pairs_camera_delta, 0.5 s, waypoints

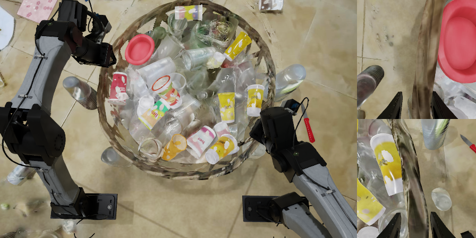R 263 22 801, 7 -29 95, 86 51 9, 41. L -227 -192 838, 29 4 96, 94 19 -29, 40. Camera 1085, -2 -23 -97

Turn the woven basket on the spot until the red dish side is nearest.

R: position x=+2 y=+1 z=+2 rotation rx=-0.3 ry=+0.6 rz=+0.5 grip=-27 | L: position x=+5 y=+7 z=+6 rotation rx=-1.0 ry=-0.5 rz=+0.1 grip=-27
